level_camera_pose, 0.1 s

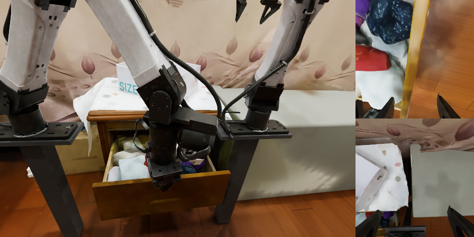R 262 -33 718, -5 88 46, 99 0 11, 92. L -21 349 310, -2 99 15, 33 15 -93, 55. Camera 523, 3 49 87, 100 -6 0
R566492429495588546599500511092 L495587328498599515533515407055

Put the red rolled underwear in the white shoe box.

L493582330498598517556515419056
